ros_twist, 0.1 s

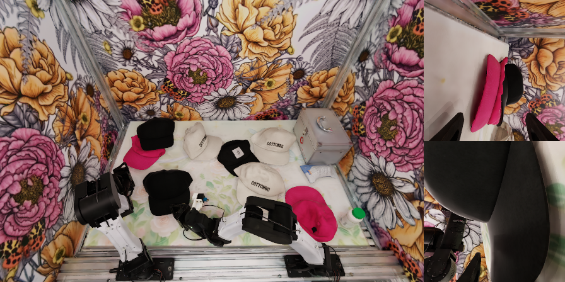R 209 221 32, 58 75 -32, -19 -26 -95, 32. L 391 458 54, 93 18 -31, 30 6 95, 70. Camera -133 58 866, 65 0 -76, -2 -100 -1

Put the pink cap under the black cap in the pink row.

right_twist: {linear: {x: -0.002, y: 0.001, z: -0.005}, angular: {x: 0.00, y: 0.00, z: 0.00}}
right_gripper: {position: 0.016}
left_twist: {linear: {x: 0.000, y: 0.000, z: 0.000}, angular: {x: 0.00, y: 0.00, z: 0.00}}
left_gripper: {position: 0.070}
